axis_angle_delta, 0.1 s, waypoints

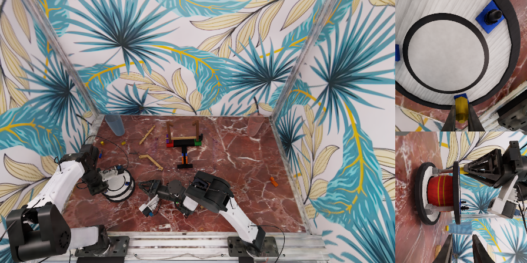R 229 179 90, 27 96 0, 0 0 100, 26. L 205 338 107, -1 0 -100, -82 -58 0, 14. Camera -110 -60 911, 63 -2 -78, 0 -100 2

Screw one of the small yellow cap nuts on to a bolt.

right position: 0.0 0.0 0.1; rotation: -0.07 -0.69 0.72 0.9; gripper: 2.6
left position: 0.0 0.0 0.0; rotation: -0.03 0.00 1.00 4.5; gripper: 0.0
